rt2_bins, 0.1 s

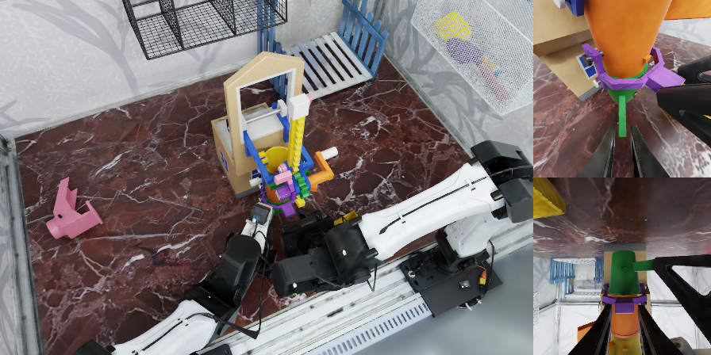R 185 -2 142, 88 0 -48, 0 100 -1, 34. L 198 54 85, 62 -63 -48, -72 -70 -1, 21. Camera -105 181 857, 47 -21 -86, -40 -92 0

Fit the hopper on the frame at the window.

0 122 128 130 132 136 127 159 128 131 136 125 127 130 193
